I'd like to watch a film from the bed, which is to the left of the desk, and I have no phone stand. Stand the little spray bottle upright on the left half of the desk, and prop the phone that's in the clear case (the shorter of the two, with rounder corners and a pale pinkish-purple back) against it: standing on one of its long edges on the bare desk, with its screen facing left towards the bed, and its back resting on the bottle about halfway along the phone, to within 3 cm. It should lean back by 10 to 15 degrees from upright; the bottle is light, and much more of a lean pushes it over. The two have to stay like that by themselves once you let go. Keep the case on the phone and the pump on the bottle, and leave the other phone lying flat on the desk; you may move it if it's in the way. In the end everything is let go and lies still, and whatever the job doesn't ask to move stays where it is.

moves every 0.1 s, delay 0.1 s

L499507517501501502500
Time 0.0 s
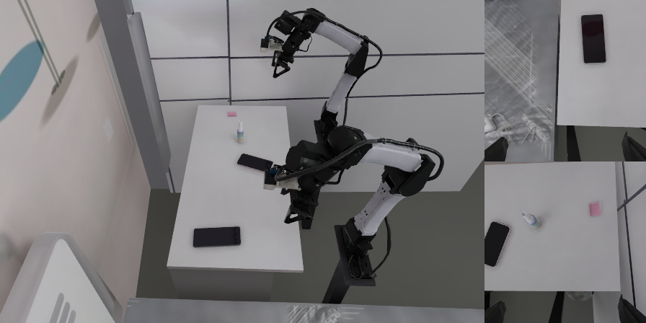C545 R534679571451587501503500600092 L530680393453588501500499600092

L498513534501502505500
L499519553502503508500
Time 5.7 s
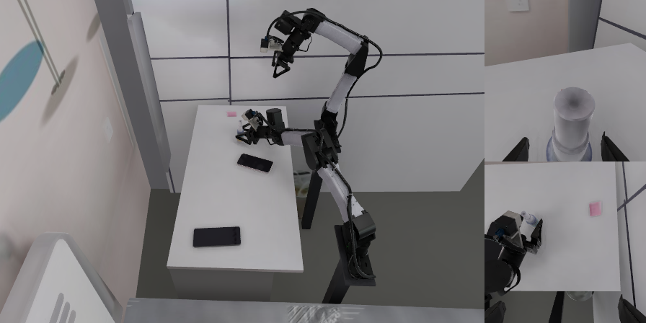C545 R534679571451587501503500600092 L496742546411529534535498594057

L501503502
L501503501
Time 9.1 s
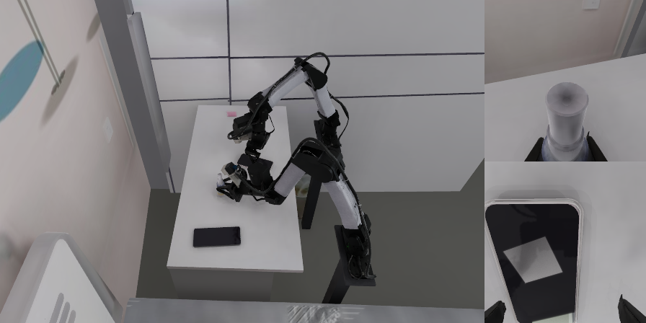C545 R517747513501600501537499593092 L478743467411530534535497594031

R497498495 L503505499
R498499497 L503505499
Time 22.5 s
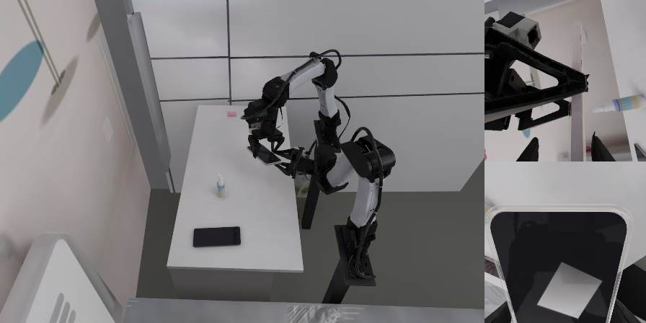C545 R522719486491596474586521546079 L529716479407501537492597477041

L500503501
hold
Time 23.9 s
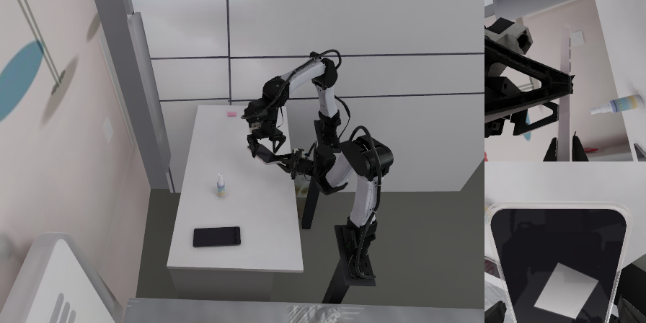C545 R523718486492597475586519547091 L529718480407502537492596474010

R499456545498500503500 L500498499
R498463549497500504500 L493495492506495497491
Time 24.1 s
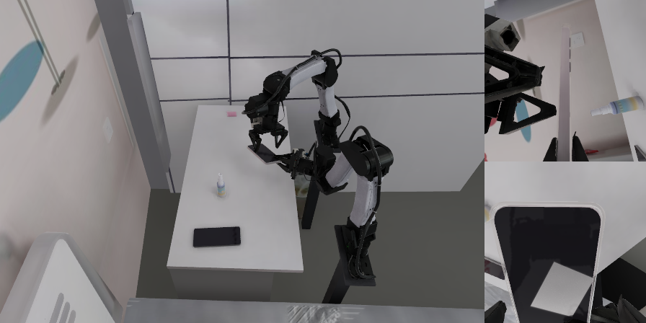C545 R524712493495597477587516547091 L530718480407502538491596474010

R497472542497499505500 L486491485512492495491
R500484526498498504500 L477481477522488492491
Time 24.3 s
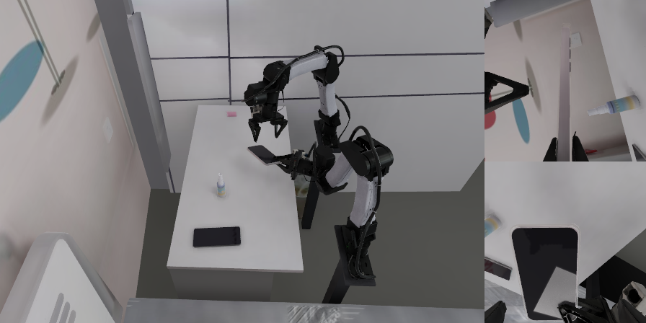C545 R523708499492597475587518545091 L529720479407505537494596472010

R503495516 L471470473531484491491
R505501510 L469466471536482491491
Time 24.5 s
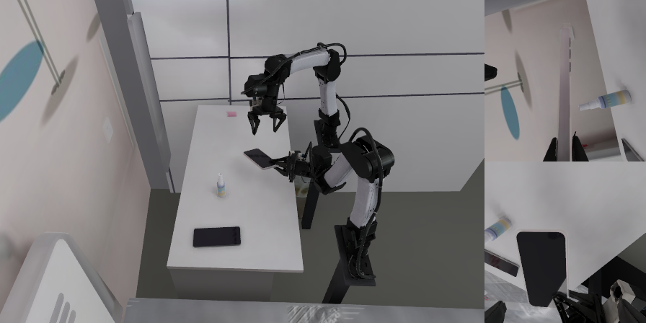C545 R522705502490596474586522546091 L525720476405509531501597477010

R505502509 L469468470538481491491
R504501509 L469472468538481491491
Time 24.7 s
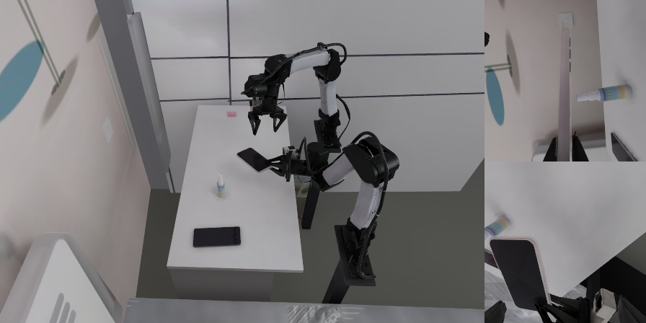C545 R523705502490596474586522547091 L520717471403511524509599491010

R504501509 L469473468539480492491
R503499507 L469474469540480493491
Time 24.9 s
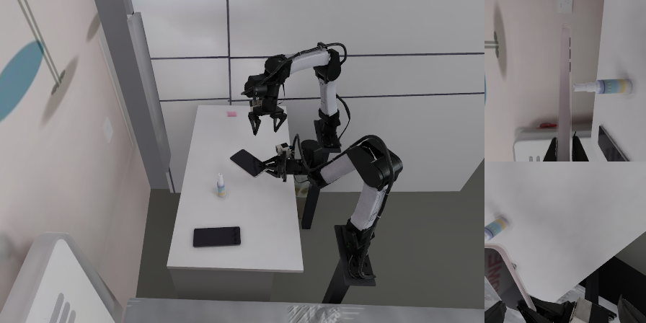C545 R523706503491596474586521547091 L514716466402516515517598505010

R502498504 L469475470540480493491
R502498502 L469479470539481493491
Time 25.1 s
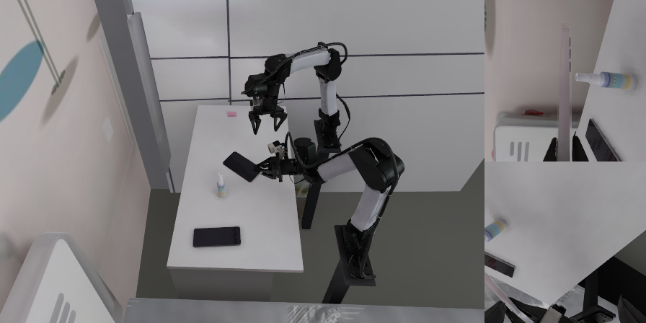C545 R523705504491596474586521547091 L509715461403521507522595521010

L469482472540481494491
L470490477540482495491
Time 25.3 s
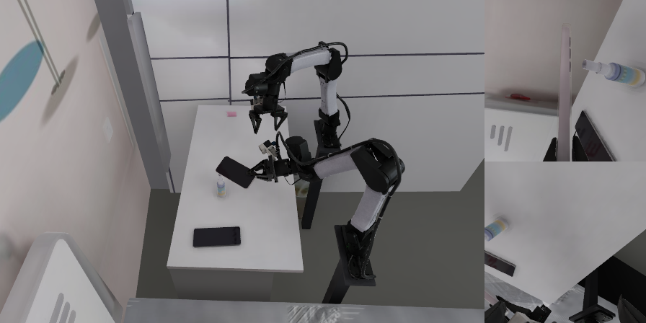C545 R524705504491596474586521547091 L504715455404527499525589537010

L470498481539482495491
L473513490537482494491
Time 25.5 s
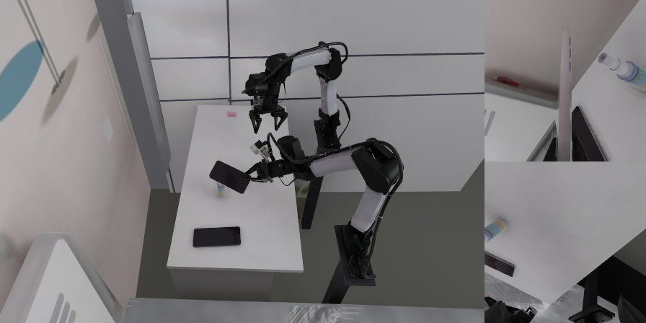C545 R524705504491596474586521547091 L499714450405532495524580555010

L477528498535482492491
L484536507535482491491
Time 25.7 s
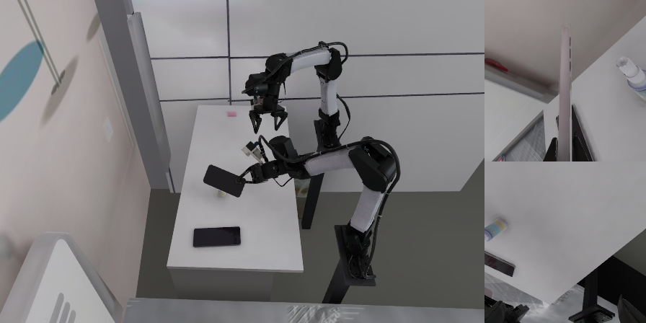C545 R524705504491596474586521547091 L494719448409540491522566572010

L487536511535481491491
L490532515535480492491
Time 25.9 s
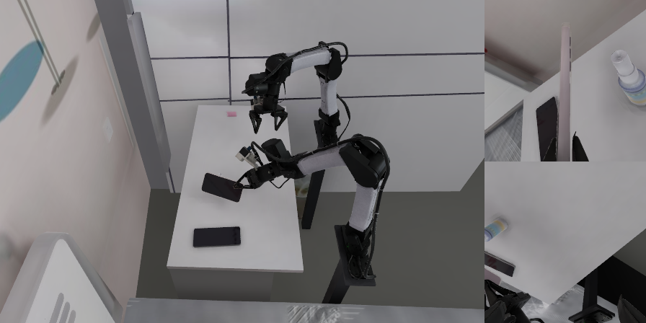C545 R524705504491596474586521547091 L493725449412546490521557579010

L491530517534480493491
L493525516529482495491
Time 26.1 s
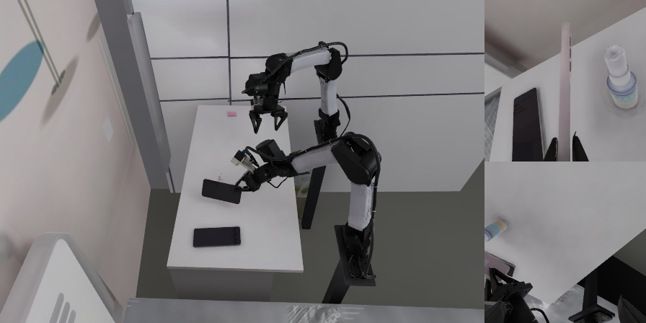C545 R524705504491596474586521547091 L492731451416554489517543589010

L495522515524484496491
L497515512516489499491
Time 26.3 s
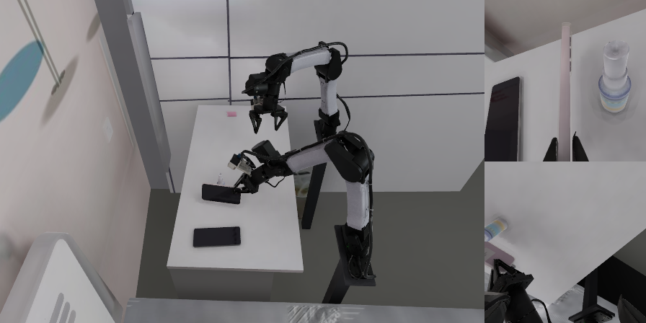C545 R524705504491596474586521547091 L491736453420559490511530595010

L498510510510493501491
L498504506505495502491
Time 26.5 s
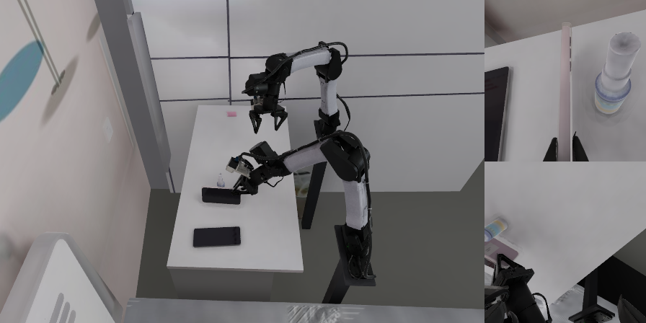C545 R524705504491596474586521547091 L491739455422562491506522597010

L498500504502497502491
L498498504501498502491
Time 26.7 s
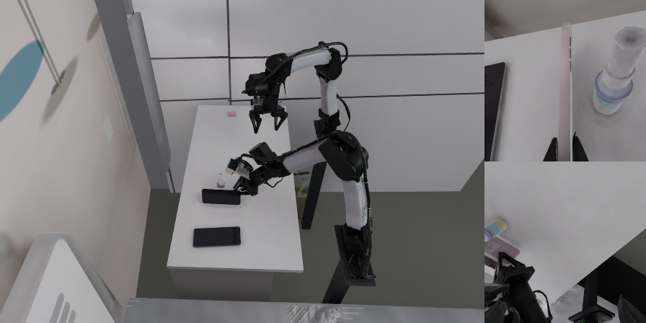C545 R524705504491596474586521547091 L491741455422562491504520598010

L498497504
L498497504
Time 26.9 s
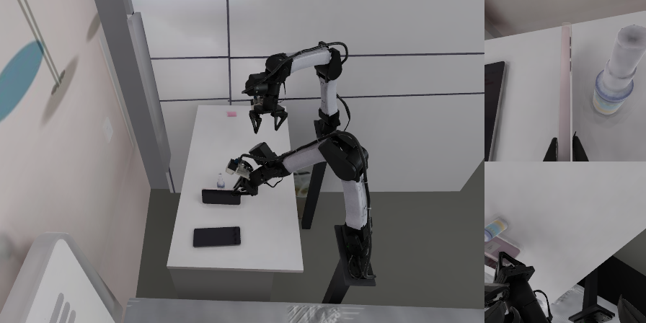C545 R524705504491596474586521547091 L491741455422562491504519598010

L498497504
L498498503
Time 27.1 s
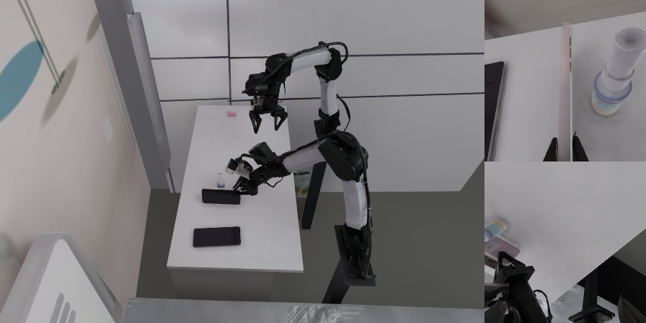C545 R524705504491596474586521547091 L491741455422562491504519598010

L499498500
L499498498
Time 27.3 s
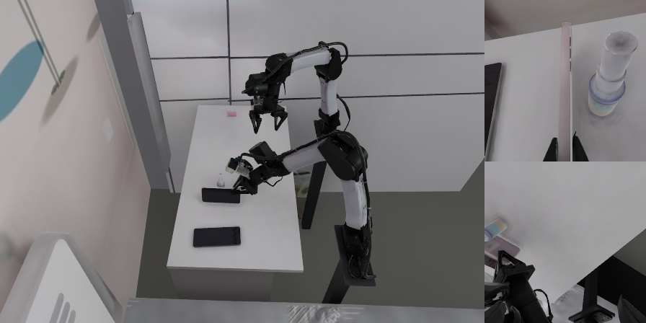C545 R524705504491596474586521547091 L491740456422562491504518598010

L499498498
hold
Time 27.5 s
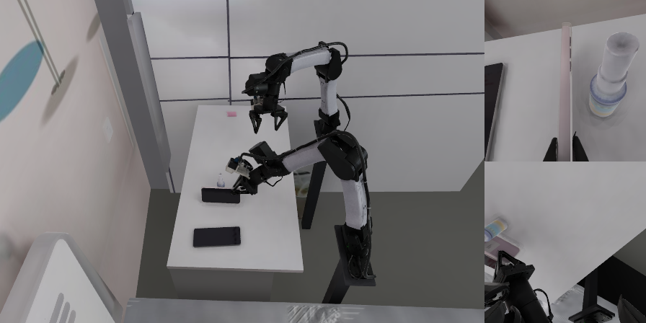C545 R524705504491596474586521547091 L491740456421561491503519598010

hold
hold
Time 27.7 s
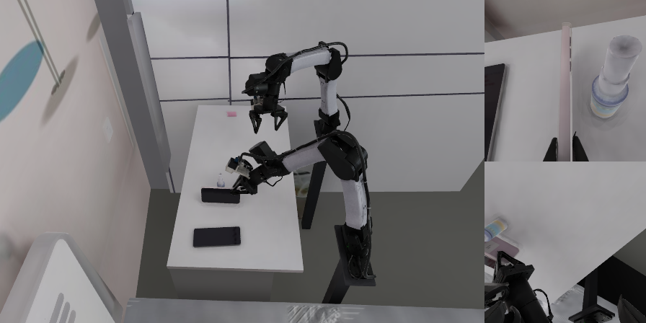C545 R524705504491596474586521547091 L490740456421561490502519598010

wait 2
L500502504
L500503506
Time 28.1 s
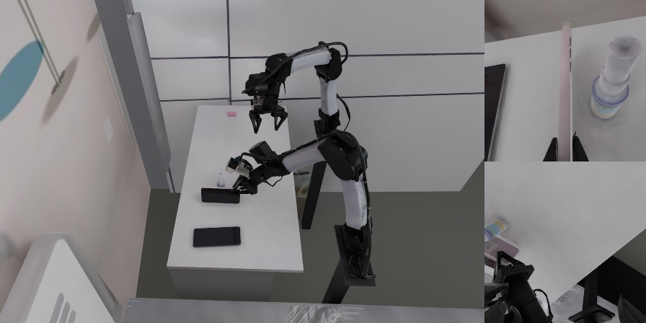C545 R524705504491596474586521547091 L490740456421560490502519598010

L500503507
L501504506
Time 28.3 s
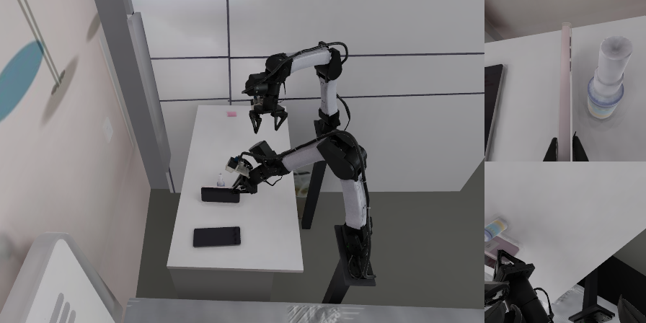C545 R524705504491596474586521547091 L490740457421561490503519598010

L500503506499500500491
L501503504
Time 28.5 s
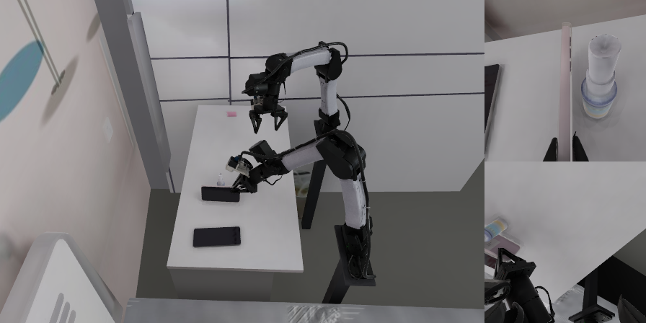C545 R524705504491596474586521547091 L490741458421560490503519598010

L501503503
L501503501
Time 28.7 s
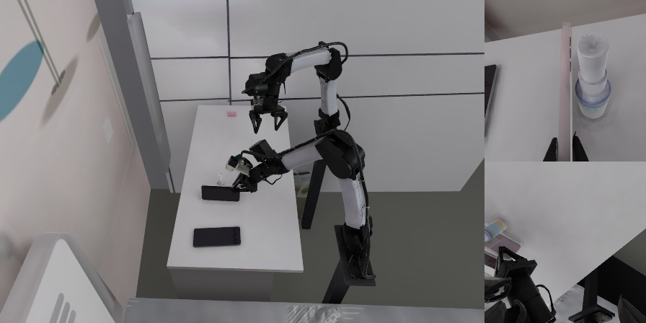C545 R524705504491596474586521547091 L490741459421560490503520598010

L500502500
L500502499
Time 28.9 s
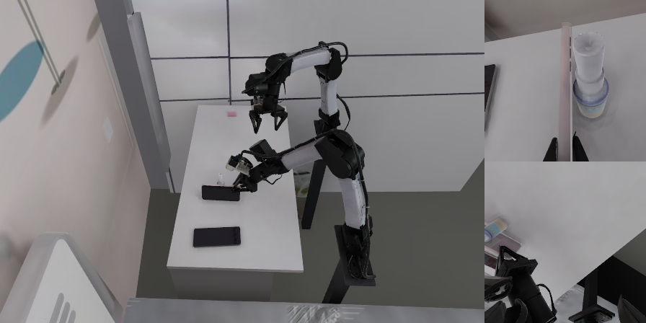C545 R524705504491596474586521547091 L490741460421560490503520598010

hold
hold
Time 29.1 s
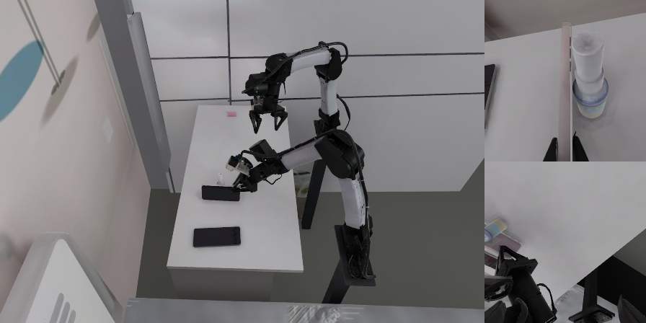C545 R524705504491596474586521547091 L490742460421560490503520598010

hold
L501502499
L501504499
L501504499499500500540
L501503500499500500540
